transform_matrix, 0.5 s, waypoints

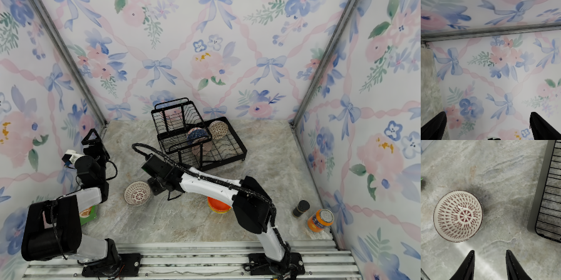R 272 159 139, 36 45 -82, 63 -76 -14, 36. L 413 412 248, 95 30 9, -6 -12 99, 93. Camera -125 -42 895, 64 -2 -77, -1 -100 2
right matrix: 0.685 0.631 0.365 0.272 0.467 -0.764 0.446 0.159 0.560 -0.135 -0.818 0.139; gripper: 0.036
left matrix: -0.311 -0.056 0.949 0.413 0.946 -0.119 0.303 0.412 0.095 0.991 0.090 0.248; gripper: 0.093

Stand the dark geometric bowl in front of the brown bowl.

right matrix: 0.828 0.452 0.332 0.301 0.300 -0.857 0.419 0.203 0.474 -0.248 -0.845 0.118
left matrix: -0.311 -0.054 0.949 0.413 0.946 -0.118 0.303 0.412 0.095 0.992 0.088 0.247
